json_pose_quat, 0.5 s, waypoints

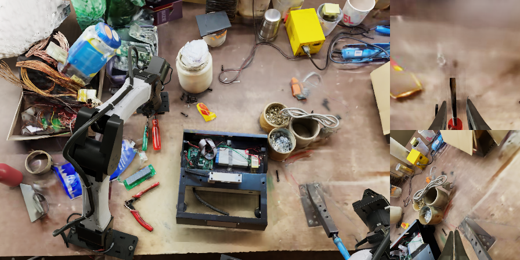R 270 -402 234, 77 1 -64, -39 -79 -48, 0. L 426 207 19, 12 4 -99, 35 -94 1, 22. Camera 19 -42 1019, 35 10 -93, 27 -96 0
{"right": {"position": [0.270, -0.402, 0.234], "rotation": [0.141, -0.856, 0.293, -0.402], "gripper": 0.000}, "left": {"position": [0.426, 0.207, 0.019], "rotation": [0.008, -0.982, -0.176, -0.061], "gripper": 0.022}}

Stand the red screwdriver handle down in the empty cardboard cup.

{"right": {"rotation": [0.141, -0.856, 0.293, -0.401]}, "left": {"position": [0.426, 0.207, 0.014], "rotation": [0.008, -0.983, -0.175, -0.060], "gripper": 0.015}}
